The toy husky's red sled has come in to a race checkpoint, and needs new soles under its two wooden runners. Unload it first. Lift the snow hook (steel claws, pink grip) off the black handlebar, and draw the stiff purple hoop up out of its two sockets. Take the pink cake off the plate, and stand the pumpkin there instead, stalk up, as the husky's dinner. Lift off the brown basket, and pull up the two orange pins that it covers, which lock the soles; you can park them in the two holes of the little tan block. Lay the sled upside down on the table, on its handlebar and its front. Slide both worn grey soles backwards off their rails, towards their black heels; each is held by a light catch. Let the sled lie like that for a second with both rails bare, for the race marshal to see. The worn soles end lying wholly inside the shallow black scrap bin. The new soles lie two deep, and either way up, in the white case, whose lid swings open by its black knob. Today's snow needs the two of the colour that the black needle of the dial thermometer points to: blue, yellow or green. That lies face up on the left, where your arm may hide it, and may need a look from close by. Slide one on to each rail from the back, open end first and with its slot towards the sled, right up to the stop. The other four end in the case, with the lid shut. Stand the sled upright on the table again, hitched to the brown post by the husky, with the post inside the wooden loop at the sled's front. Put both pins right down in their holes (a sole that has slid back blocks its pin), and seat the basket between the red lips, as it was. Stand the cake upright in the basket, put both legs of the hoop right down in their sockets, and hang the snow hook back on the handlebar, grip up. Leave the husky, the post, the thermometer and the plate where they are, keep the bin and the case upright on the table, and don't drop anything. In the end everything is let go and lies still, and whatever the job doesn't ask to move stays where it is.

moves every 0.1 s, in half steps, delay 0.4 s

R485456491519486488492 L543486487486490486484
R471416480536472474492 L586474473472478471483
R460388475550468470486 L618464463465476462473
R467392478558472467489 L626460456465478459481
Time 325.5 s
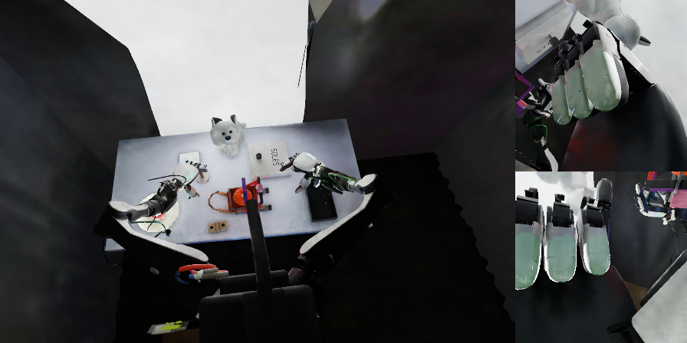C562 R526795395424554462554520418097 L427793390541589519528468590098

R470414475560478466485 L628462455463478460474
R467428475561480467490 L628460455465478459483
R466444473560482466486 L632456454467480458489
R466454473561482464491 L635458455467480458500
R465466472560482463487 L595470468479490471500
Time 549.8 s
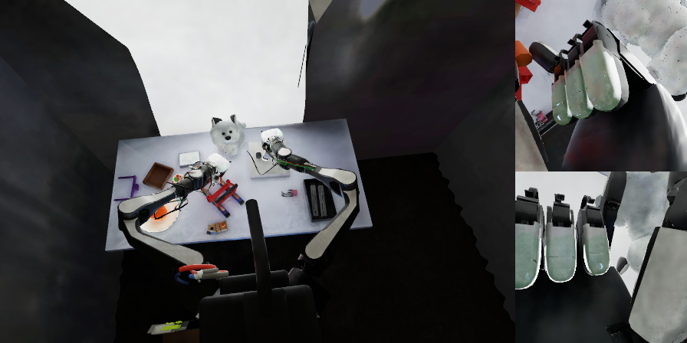C562 R498799432438578494509500400040 L445805400497600494541507591014

R525494516503506498500
R526494517505508496500
R528494519505508496500
R526494517503508495500
R526496517503506495500
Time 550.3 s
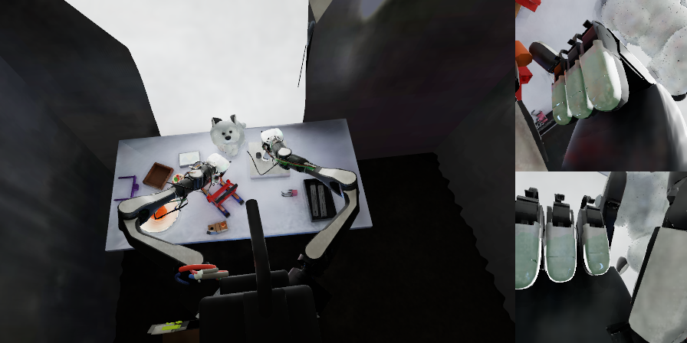C562 R498798432438578494509500400040 L445805400497600494541507591014

R526496517505506496500
R526494517505508496500
R528494516503508495500
R528494516503508495500
R525496516503506495500
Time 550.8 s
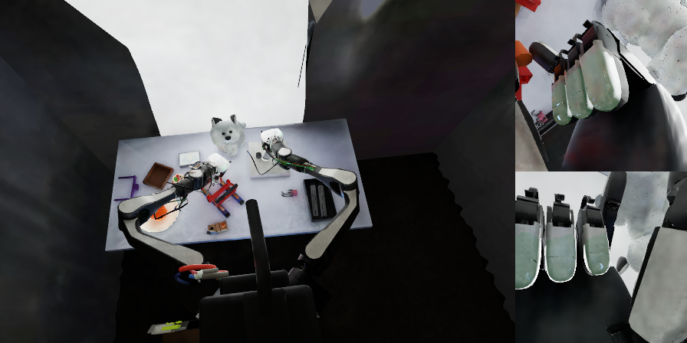C562 R497798432438578494509500400040 L445805400497600494541507591014

R525496516503506495500
R526494517505508496500
R526494517503508498500
R528496516503506495500
R528496516503506495500
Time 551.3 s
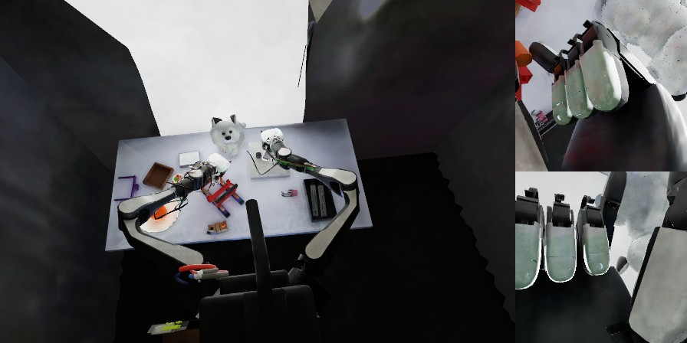C562 R497798432438578495509500400040 L445805400497600494541507591014

R526496517503508495500
R526494517505508496500
R526494517505508496500 L499500506
R528496516503506495500 L499500511
R527496515503506495500 L497500510
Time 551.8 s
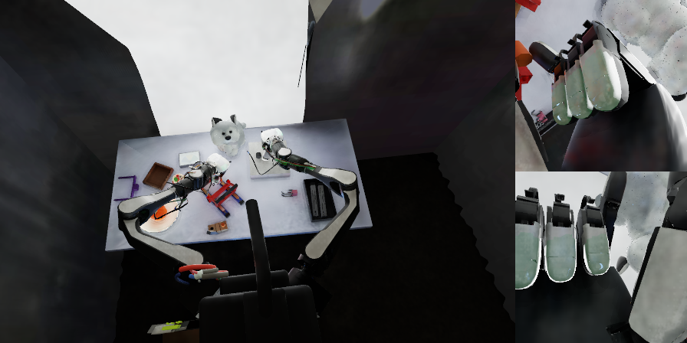C562 R497798432438578494509500400040 L445805400497600494541507591014

R526496517503508495500 L501498504
R526494517503508495500 L503506500
R526494517505508496500 L503512500
R526494517505508496500 L501520502
R528496516503506495500 L500524500
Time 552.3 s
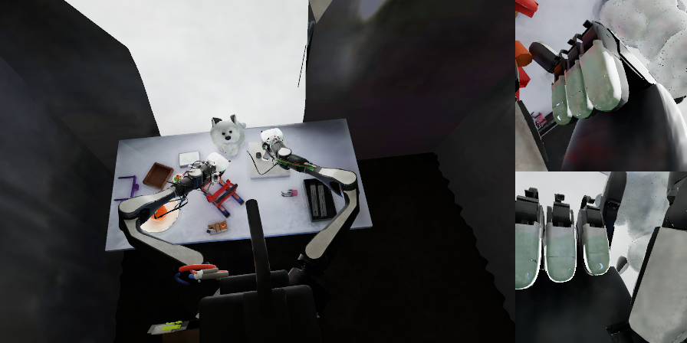C562 R497798432438578495509500400040 L445805401497600494541507591014

R527496515503506495500 L498520501
R526496517503508495500 L497518500
R526496517503508495500 L497516500
R525494516503506498500 L497518500
R525494516505506496500 L498518501
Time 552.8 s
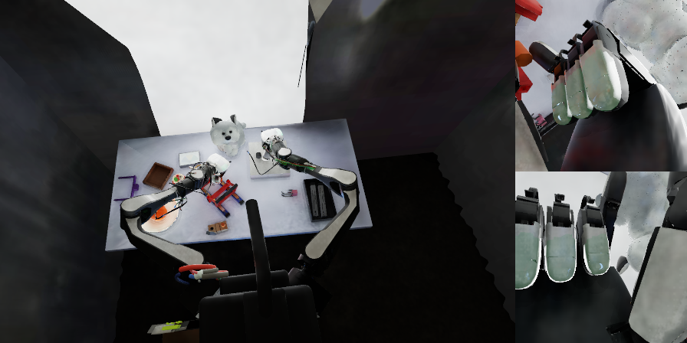C562 R498798432438578495509500400040 L445808402498600494541506591014

R528496516503508495500 L498512501
R529496518503508495500 L498506501
R526494517505508496500
R526494517505506496500
R528496516503506495500
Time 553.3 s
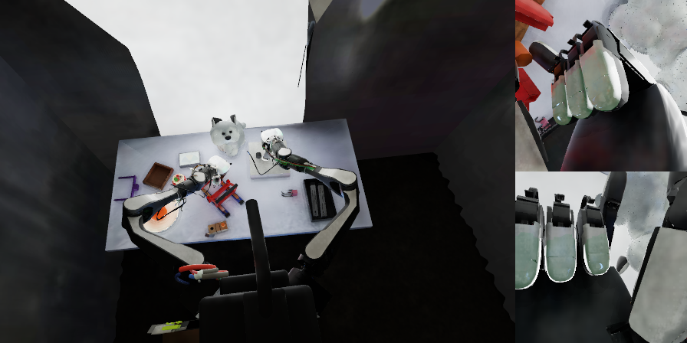C562 R497798432438578495509500400040 L445812401497600494542507591014

R528496516503508495500
R528496516503508495500
R526496517503508495500
R525494516503506495500
R526494517505506496500
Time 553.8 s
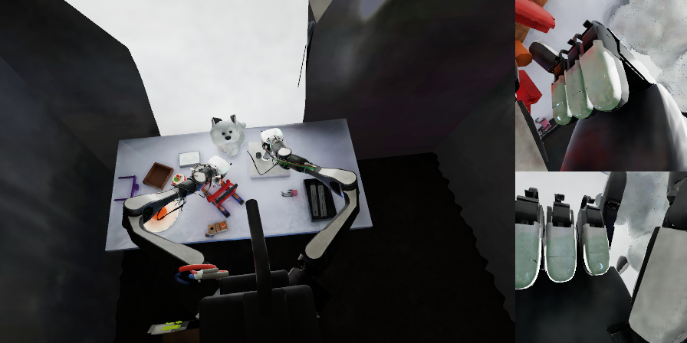C562 R497798432438578495509500400040 L445812402497600494542507591014

R526494517505508496500
R528496516503508495500
R528496516503508495500
R525496516502506496500
R559504481493490495500 L500500500500500500525
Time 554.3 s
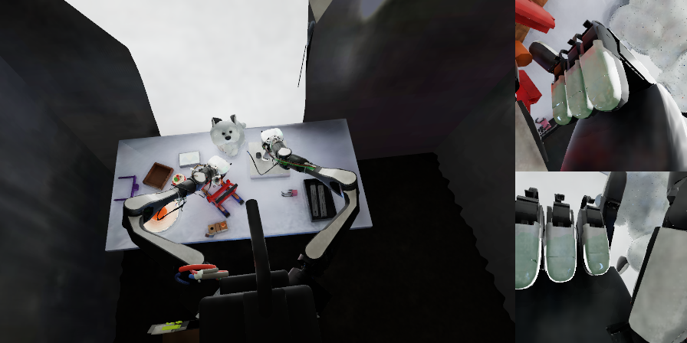C562 R497798432438578495509500400040 L445812402497600494542507591014

R592514448483474495500 L500500500500500500525
R620516433485470497496 L500472500500500500518
R633514436490474500500 L503442500500500500511
R637514435500476497500 L508420491505504493507
R631514430505478496500 L509418480509508488506
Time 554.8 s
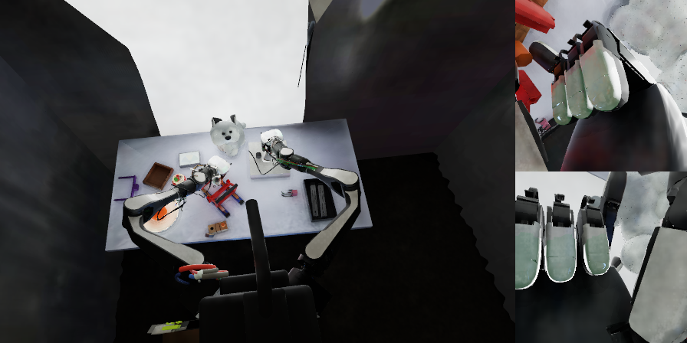C562 R498798430439578490514498401040 L445812402498600494541507591014

R621514425510486497500 L503420462513516490505
R616512418512496503500 L500418452514518492500
R623514408516500495500 L502412432518526494500
R629514408517508486500 L504410418519532492500
R587502449510510487500 L505422399520538497500
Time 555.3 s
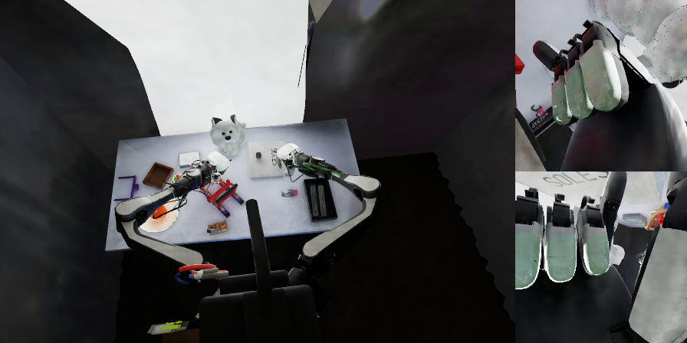C562 R520805409449578465546491412040 L446800400498600498546503589028

R543494484502506493500 L503434391518538501500
R518492506 L505466384511542504500
R518496506502500493500 L506492378505546509500
R519500505502500493500 L507530383493546513500
R519500505501502494500 L509552389484548515500
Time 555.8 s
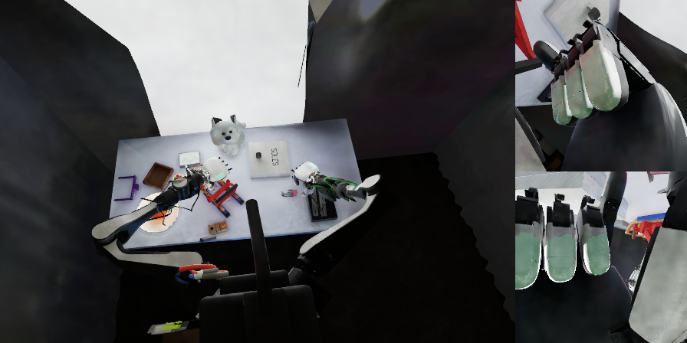C562 R539809391451583472548498412040 L448783385502599511565490575028

R518500506501502494500 L510574406476546514500
R519500505499500493500 L511586417471546512500
R519500505501500492500 L515590445479532506500
R519500505501500492500 L512590470488518501500
R519500505499502493500 L508558481490506500500
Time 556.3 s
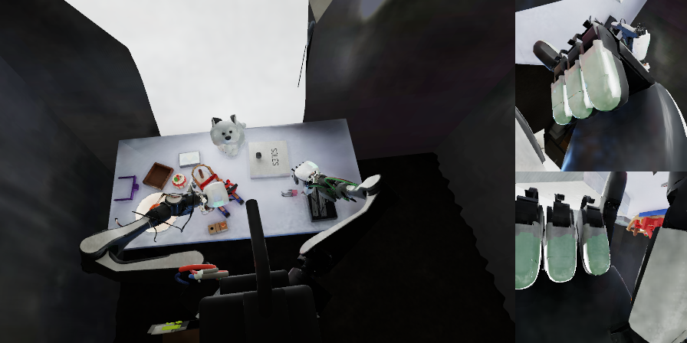C562 R539808391449582473547500412040 L449786357497599510591499542028

R518500506499500493500 L507524487492502499500
R519500505499500493500 L508500497
R518500506502500493500 L504498499
R518500506502502493500
R519500505501502494500
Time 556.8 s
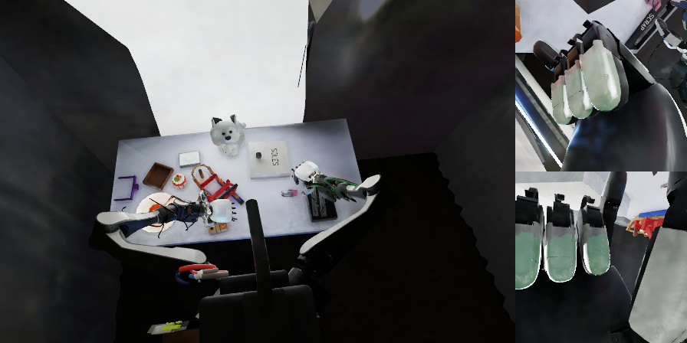C562 R539808391450582473547500412040 L450803347492600499597508524028

R517500505
R519500505499500493500
R519500505499500493500
R519500505499500493500
R521500507501500492500
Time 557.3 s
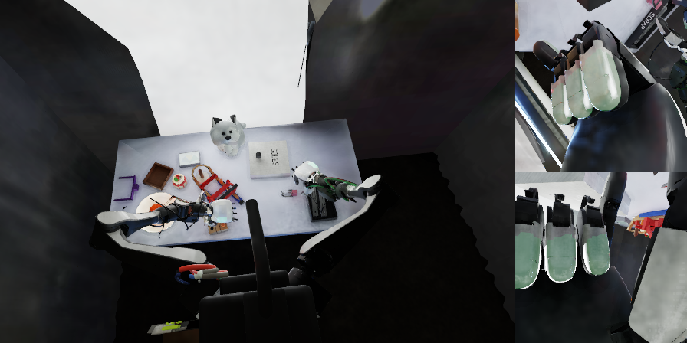C562 R539808391450582474547500412040 L451804347492600498597508523028

R521500507501500492500
R519500508502500493500
R519500508501502494500
R519500505499502493500
R519500505501500492500 L500518500
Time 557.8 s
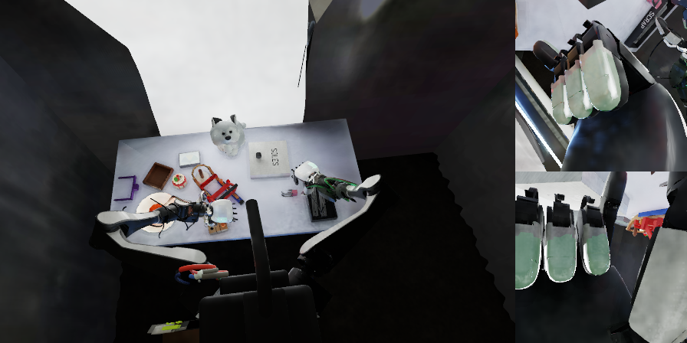C562 R538808391449582473547500412040 L451804347493600498597507523028

R519500505502500493500 L500536500
R519500508501500494500 L499550496
R518500506499500493500 L501552494
R519502505501500492500 L501534494
R519500505501502492500 L501516494
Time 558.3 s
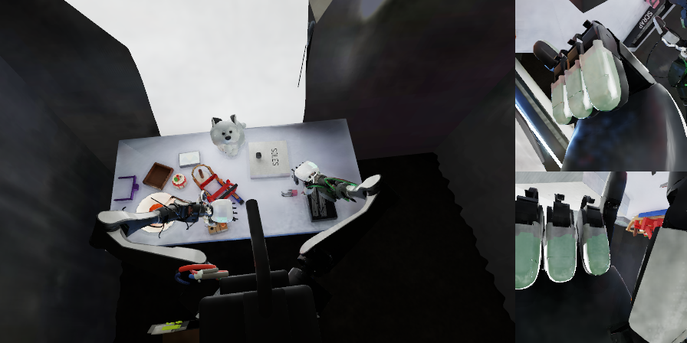C562 R539808391450582473547500412040 L452805347494600500597506523028

R518500506501502494500 L502504496498500501470
R518500506 L500502500500500500470
R519500505499500493500 L500502500500500500482
R518500506499500493500 L497502500500500500490
R518500506499500493500 L497502500500500500490
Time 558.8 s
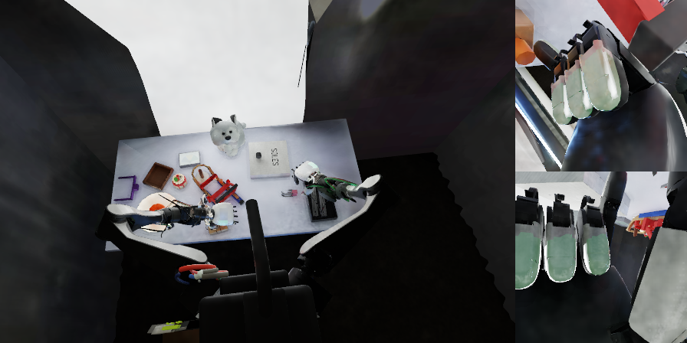C562 R539808391450582474547500412040 L451812347493600498597507523024

R518500506501500494500 L497502500498500501490
R518500506502500493500
R519500505501500492500
R519500505499500493500 L498480501
R519500505501502494500 L498458501
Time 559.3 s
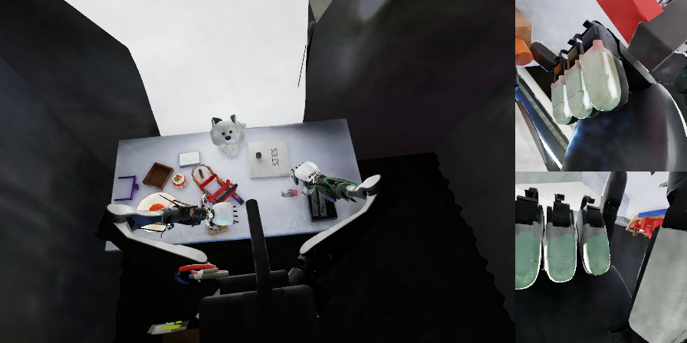C562 R538808390450582473547500412040 L452812347494600498597507523015

R521500507502502493500 L497434505
R518500506501500492500 L495422507
R519500505499500493500 L473430511506496501490
R519500505501500494500 L453440514508494501490
R521500507501500494500 L432456518504488502490
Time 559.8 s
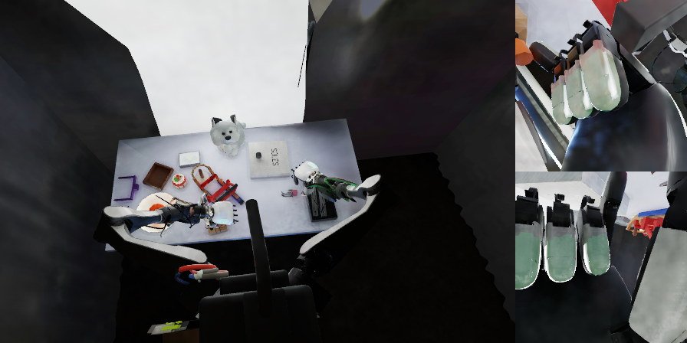C562 R539808391449582473547500412040 L451808346493600496597508523015

R519500508501500492500 L426462523504486502490
R521502507501500492500 L436472520501488502490
R518500506499500493500 L436476532502484503490
R518500506499502493500 L435478544501484502490
R518500506501502492500 L434480549503484500490
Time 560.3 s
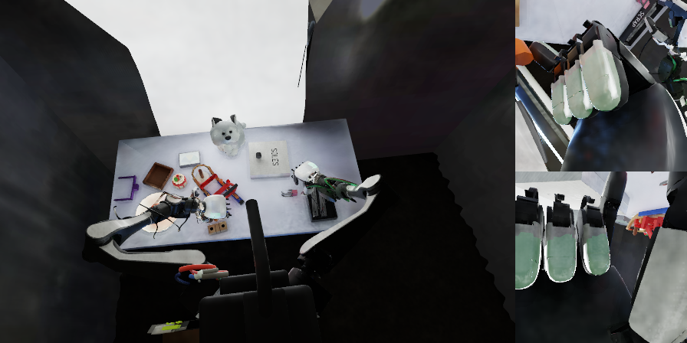C562 R538808390449582473547500412040 L445794348494600497596507526015

R518500506501500494500 L444492562504482502490
R519500505 L458502569501480502490
R521500507501500492500 L470508572501482502490
R521500507501502492500 L489518573501484502490
R518500506501502494500 L501526576503486500490
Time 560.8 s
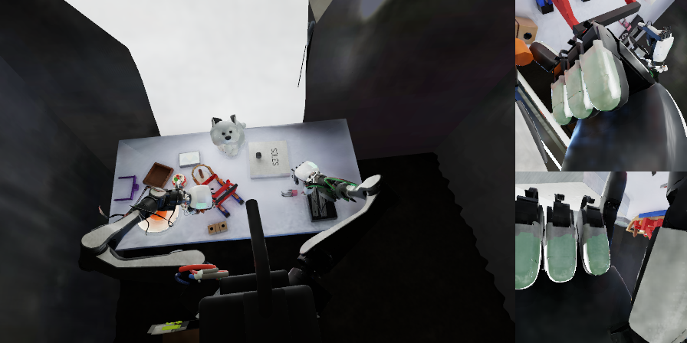C562 R539808391450582473547500412040 L432789355494600497593507536015

R519500505501500494500 L510528574502488499490
R519502505501500492500 L518532565499490498490
R521502507501500492500 L522532557500492500490
R519500505499500493500 L525530544500494500490
R518500506501500494500 L523526535500494500490
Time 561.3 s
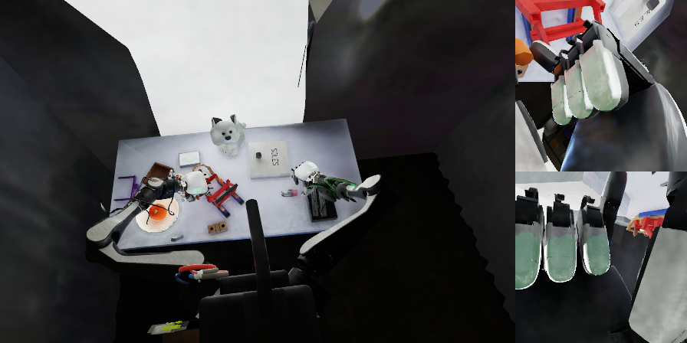C562 R538808391449582473547500412040 L425792372493600497585507551015

R518500506502500493500 L515520526
R519500505501502492500 L510520515
R519500505499502493500 L505522506
R519502505499500493500 L501522502
R519502505499500493500 L500520500
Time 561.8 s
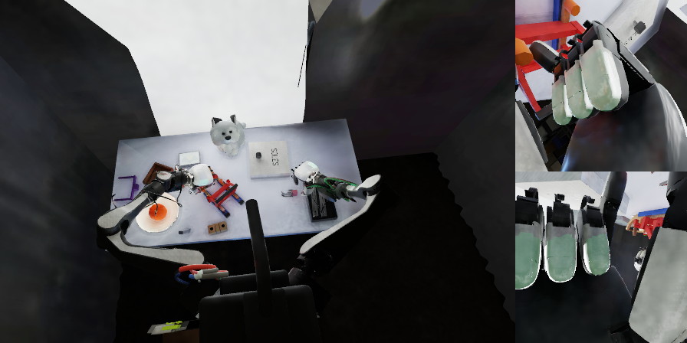C562 R538808391450582473548500412040 L429798383494600497582507557015

R519500505499500493500 L500518503
R518500506501500494500 L500518503
R521500507502500493500 L500518503
R519502505501502492500 L500512500
R519502505499502493500 L500506500
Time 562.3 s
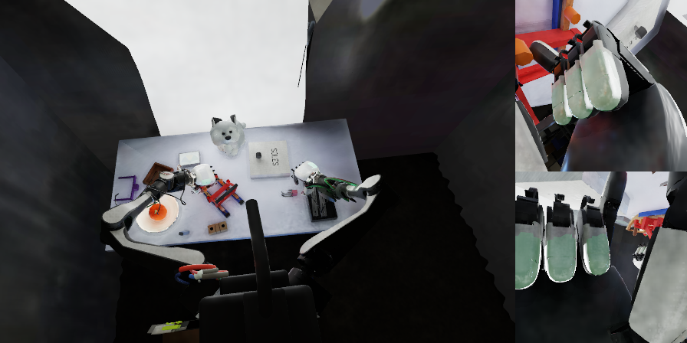C562 R538808391450582473547500412040 L430802385494600497582507557015

R518500506499500493500
R519500505499500493500
R519500505499500493500
R519500508501500494500
R519500508502500493500
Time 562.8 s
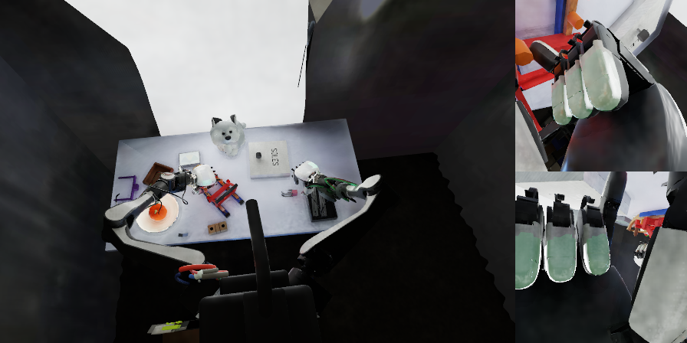C562 R539808391449582474547501412040 L430804386494600496582507557015

R521500507501502492500
R518500506499502493500
R518500506501500494500
R518500506502500493500
R519502505501500492500
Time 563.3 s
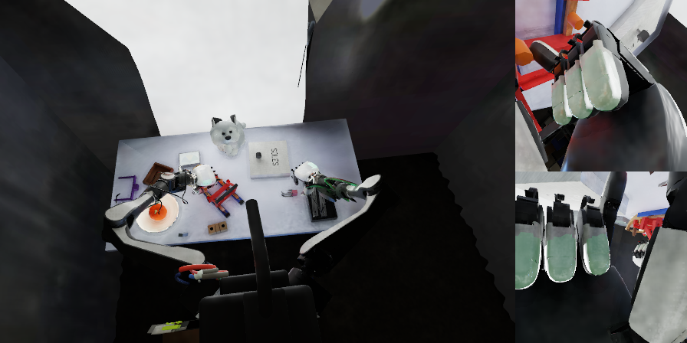C562 R538808390450582473548500412040 L430804386494600496582507557015

R519500505499500493500
R519500505501500494500
R519500508502500493500
R518502506499502493500
R518500506499502493500
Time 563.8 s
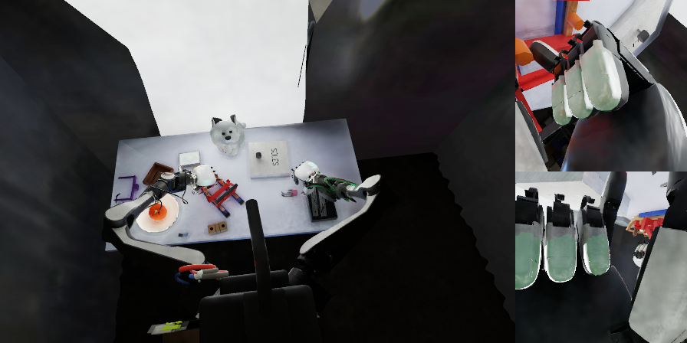C562 R539808391450582473547500412040 L430804386494600496582507557015

R519500505499500493500
R518500506502500493500
R519500508502500493500
R518500506501502494500
R519500505499500493500
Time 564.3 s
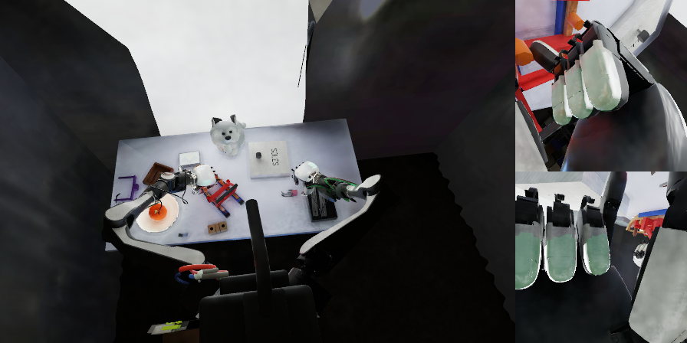C562 R539808390450582473547500412040 L430804386494600496582507557015

R519500505499500493500
R518500506499500493500
R518500506501502494500
R518500506502500493500
R519500505501500492500
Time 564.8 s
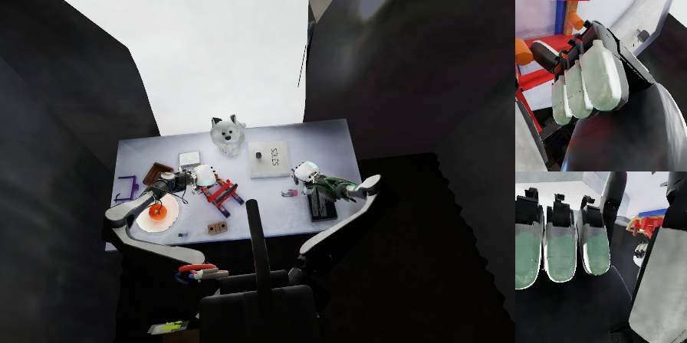C562 R538808391450582473547500412040 L430804386494600496582507557015

R521500507499500493500
R519500508499502493500
R521502507502500493500
R518500506502500493500
R518500506501500494500
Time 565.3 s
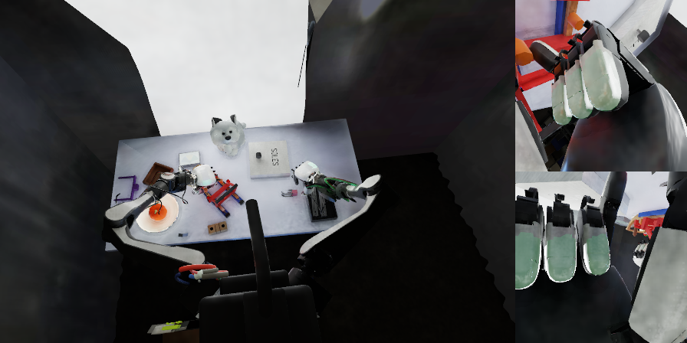C562 R538808391450582473547500412040 L430804386494600496582507557015

R519500505499502493500
R519502505501502492500
R519500505501500492500
R518500506499500493500
R518500506499500493500
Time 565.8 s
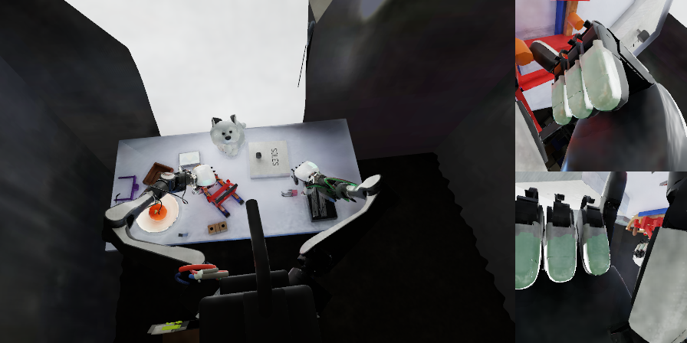C562 R538808391449582473547500412040 L430804386494600496582507557015

R519500505501500494500
R518500506501500494500
R518500506499500493500
R519502505499502493500
R519502505501502492500
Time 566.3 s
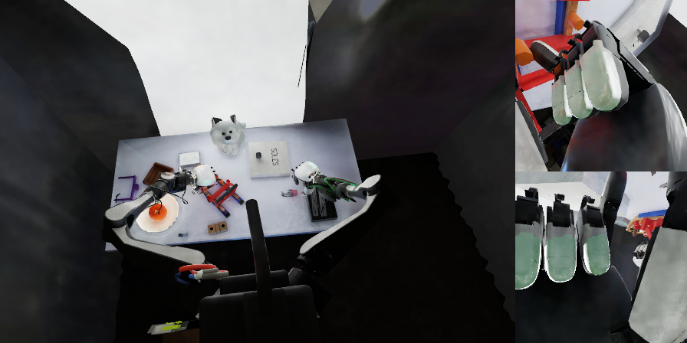C562 R539808391450582473547500412040 L430804386494600496582507557015

R518500506502500493500
R518500506
R519500505499500493500
R519500505499500493500
R519500505499500493500
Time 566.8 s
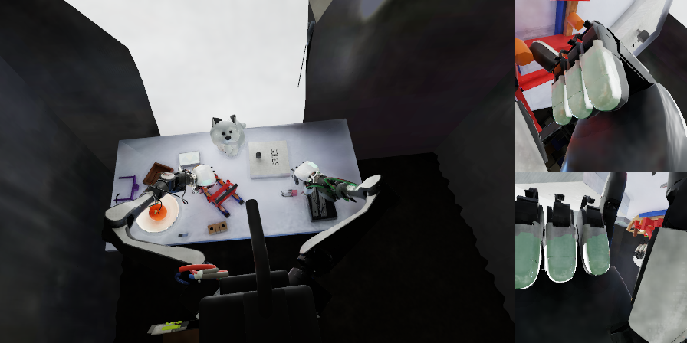C562 R539808391450582473547500412040 L430804386494600496582507557015

R521500507501502494500
R521500507502502493500
R518502506501500492500
R518502506499500493500
R518500506499500493500
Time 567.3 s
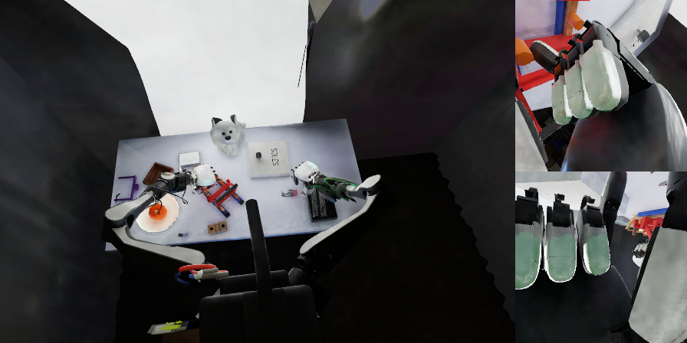C562 R538808390450582473548500412040 L430804386494600496582507557015

R519500505501500494500
R518500506501500494500
R519500505501502492500
R521500507501502492500
R518500506501502494500
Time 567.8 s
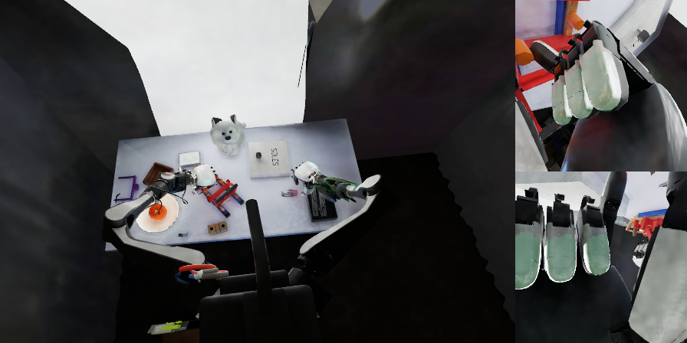C562 R538808390450582473547500412040 L430804386494600496582507557015

R518500506499500493500
R519502505499500493500
R519502505499500493500
R519500505501500494500
R518500506502500493500
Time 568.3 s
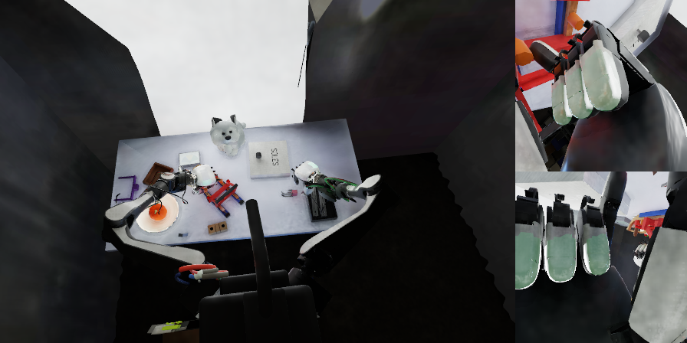C562 R539808391450582474547500412040 L430804386494600496582507557015

R519500508501500492500
R519500505499500493500
R519500505501502494500
R518500506502502493500
R518500506499500493500
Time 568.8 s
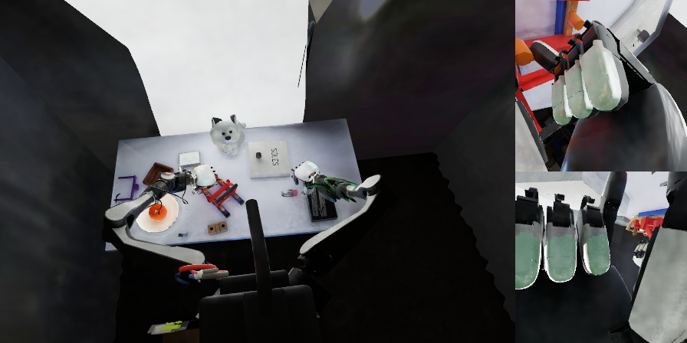C562 R539808391450582473547500412040 L430804386494600496582507557015

R518500506499500493500
R521502507501500492500
R518500506502500493500
R518500506501500494500
R519500505499502493500
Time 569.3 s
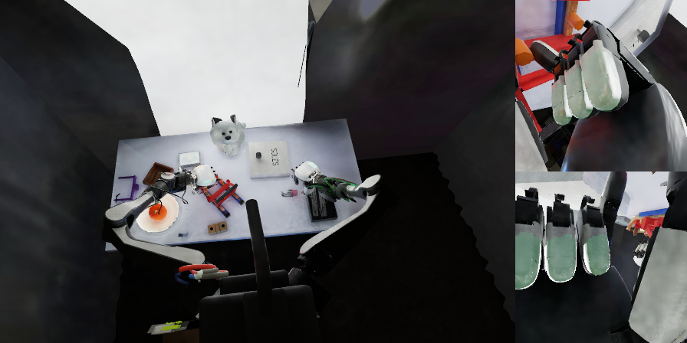C562 R539808391449582473547500412040 L430804386494600496582507557015

R521500507499502493500
R518500506501500494500
R518500506502500493500
R519502505501500492500
R519500505499500493500
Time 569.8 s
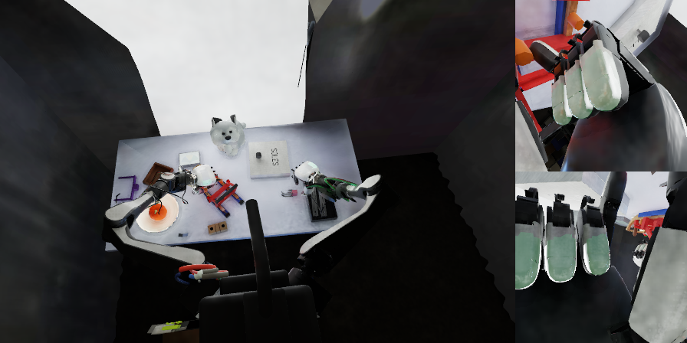C562 R539808391450582473547500412040 L430804386494600496582507557015

R519500508499500493500
R519500508502500493500
R519500505501502494500
R519500505499502493500
R519502505499500493500
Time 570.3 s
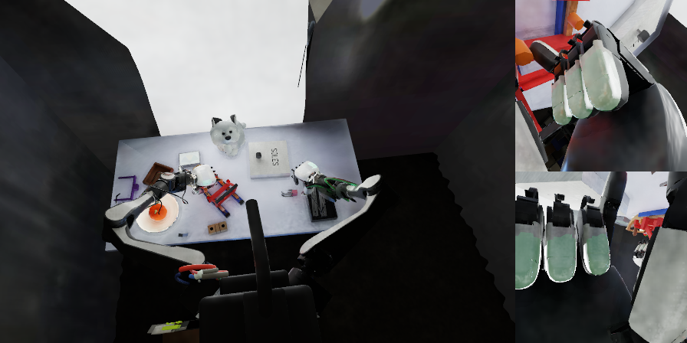C562 R538808391450582473547500412040 L430804386494600496582507557015

R518500506502500493500
R518500506502500493500
R518500506499502493500 L499506498
R521500507499502493500 L499512498497498500490
R521500507499500493500 L500510497
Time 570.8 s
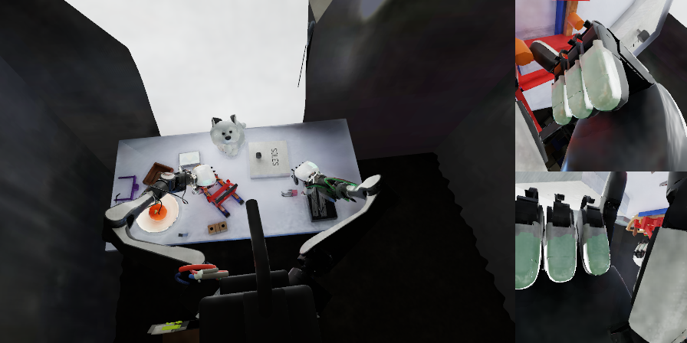C562 R538808391450582473547500412040 L430804386494600496582507557015

R519500505501500494500 L502504499
R519502505502500493500 L502508499
R518502506501500492500 L500514500
R519502505499500493500 L502522499
R518500506499500493500 L502522499
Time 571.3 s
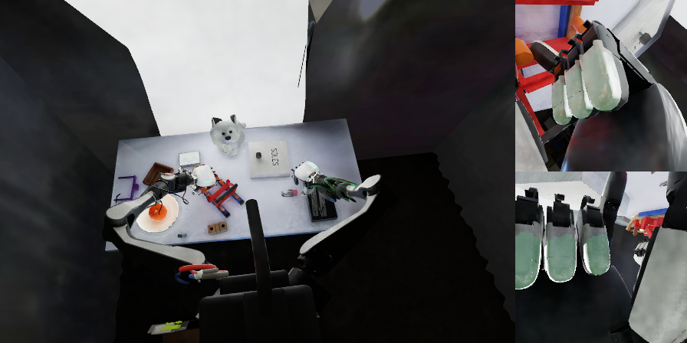C562 R538808390449582473547500412040 L430806386494600495581508558015

R518500506499502493500 L503520498
R518500506502502493500 L499518498
R519500508502500493500 L500516500
R519500505499500493500 L499516498
R519500505499500493500 L500516500
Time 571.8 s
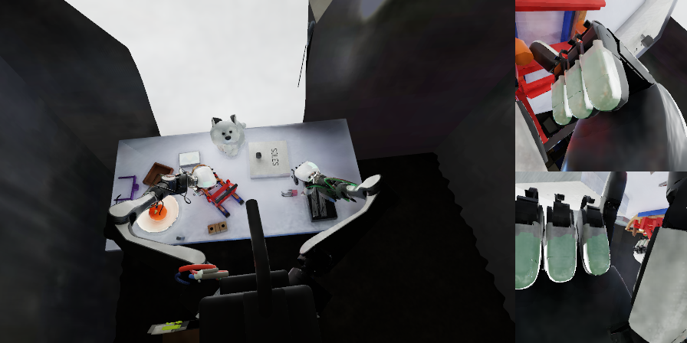C562 R538808390450582473548500412040 L430809386494600495581507558015

R519500505501500494500 L500510500
R519500505501500494500 L502504499
R521502507501500492500
R519502505501502492500
R518500506499502493500
